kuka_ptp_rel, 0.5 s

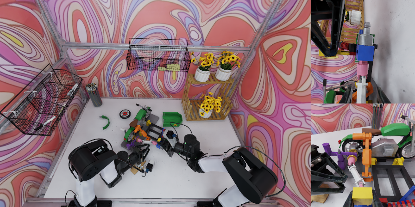R joints 32 92 26 51 -29 -8, 294 -27 121, 47 86 -22, 88 -47 2, 21. L joints -42 110 13 87 5 82, 277 44 71, 68 -71 -16, -21 1 -98, 31. Camera -90 15 818, 70 -1 -72, 0 -100 2

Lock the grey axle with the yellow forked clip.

R: PTP_REL {A1 -0.01, A2 0.56, A3 -0.14, A4 0.55, A5 -0.01, A6 0.03}
R: GRIP(0.0)
L: PTP_REL {A1 0.00, A2 0.10, A3 0.00, A4 0.10, A5 0.00, A6 0.00}
L: GRIP(31.1)
